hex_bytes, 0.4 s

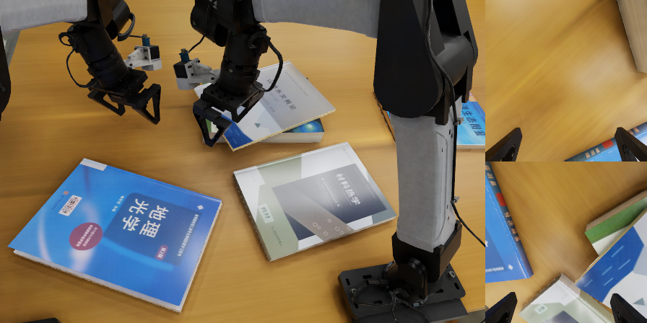R 10 472 431, -14 98 -17, 50 22 84, 95. L -167 514 493, 30 95 -5, 84 -29 -46, 95. Camera 567, 8 80 60, 100 -9 0

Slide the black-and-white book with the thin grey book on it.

773A4B6D391F9466780008EE84180D7B68739FE000
